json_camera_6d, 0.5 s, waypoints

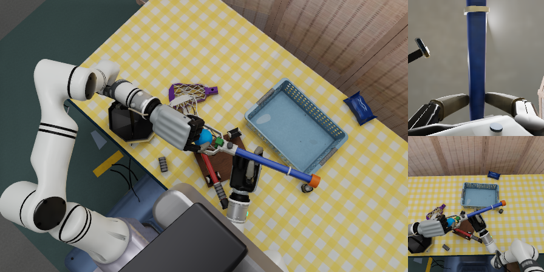R 129 57 823, 3 -42 -91, 37 -84 40, 17, tips -10 80 127, -9 122 133, -15 89 80, -33 88 75, -52 93 72. L -5 5 835, 73 17 67, 48 57 -67, 39, tips -7 71 130, -5 133 138, 5 90 80, 22 91 75, 41 97 72. Camera 1110, 0 -23 -97
{"right": {"position": [0.129, 0.057, 0.823], "rotation": [0.927, 0.352, -0.127, 0.373, -0.837, 0.400], "gripper": 0.017, "thumb": [-0.010, 0.080, 0.127], "index": [-0.009, 0.122, 0.133], "middle": [-0.015, 0.089, 0.080], "ring": [-0.033, 0.088, 0.075], "little": [-0.052, 0.093, 0.072]}, "left": {"position": [-0.005, 0.005, 0.835], "rotation": [0.491, -0.806, -0.329, 0.482, 0.567, -0.668], "gripper": 0.039, "thumb": [-0.007, 0.071, 0.130], "index": [-0.005, 0.133, 0.138], "middle": [0.005, 0.090, 0.080], "ring": [0.022, 0.091, 0.075], "little": [0.041, 0.097, 0.072]}}

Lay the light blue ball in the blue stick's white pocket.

{"right": {"position": [0.129, 0.057, 0.823], "rotation": [0.927, 0.353, -0.127, 0.373, -0.837, 0.400], "gripper": 0.000, "thumb": [-0.010, 0.079, 0.127], "index": [-0.009, 0.121, 0.133], "middle": [-0.015, 0.089, 0.080], "ring": [-0.033, 0.088, 0.075], "little": [-0.052, 0.093, 0.072]}, "left": {"position": [-0.005, 0.005, 0.835], "rotation": [0.491, -0.806, -0.329, 0.482, 0.567, -0.668], "gripper": 0.063, "thumb": [-0.007, 0.064, 0.130], "index": [-0.006, 0.140, 0.139], "middle": [0.005, 0.090, 0.080], "ring": [0.022, 0.091, 0.075], "little": [0.041, 0.097, 0.072]}}
